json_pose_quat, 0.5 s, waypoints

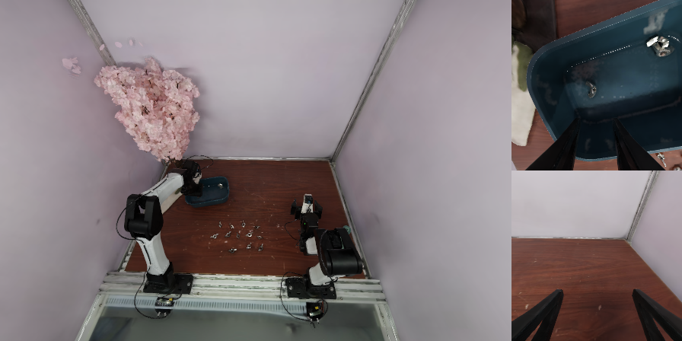R 363 -318 111, 97 -13 -22, -12 -99 7, 93. L 422 270 78, 21 3 -98, -7 -100 -5, 45. Camera -101 -86 930, 63 3 -77, 3 -100 -1
{"right": {"position": [0.363, -0.318, 0.111], "rotation": [0.066, 0.782, -0.024, 0.619], "gripper": 0.093}, "left": {"position": [0.422, 0.270, 0.078], "rotation": [0.019, -0.993, 0.039, -0.107], "gripper": 0.045}}

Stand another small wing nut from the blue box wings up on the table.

{"right": {"rotation": [0.066, 0.782, -0.024, 0.620]}, "left": {"position": [0.436, 0.275, 0.074], "rotation": [-0.013, -0.985, -0.042, -0.166]}}
